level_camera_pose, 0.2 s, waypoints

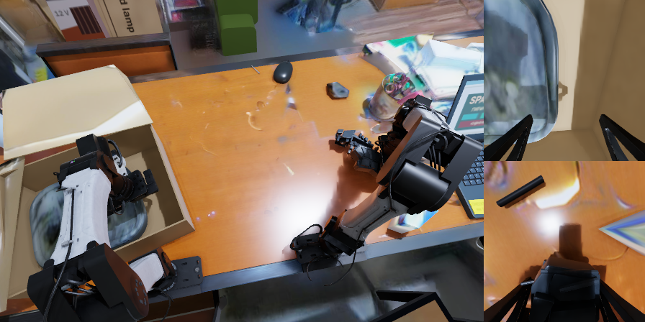R 449 742 337, 23 97 -8, -17 -4 -98, 90. L -284 697 222, 5 99 12, 89 -10 45, 95. Camera 783, 0 90 43, 100 0 0
R612685334523597492483496402090 L429674306505599512589490545095

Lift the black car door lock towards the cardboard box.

R609687337526597501505500400049 L430670314509595529589479540095
